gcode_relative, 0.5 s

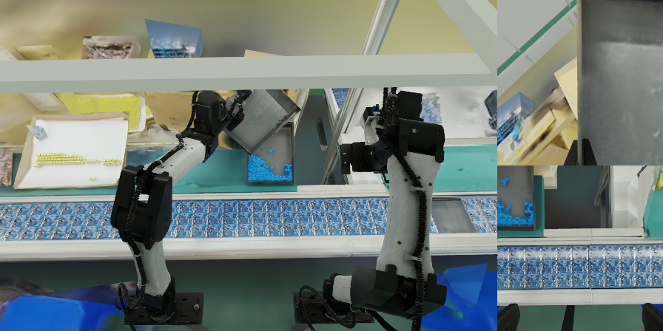R 273 -281 284, 44 -1 -90, -1 -100 1, 94. L 548 32 235, 89 -40 -23, -46 -71 -54, 2. Camera -134 -6 866, 57 0 -82, -1 -100 -1

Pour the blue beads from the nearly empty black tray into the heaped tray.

T2 G91 G1 X-23.9 Y60.0 Z-30.3 A-6.5 B20.8 C11.2 S0.0
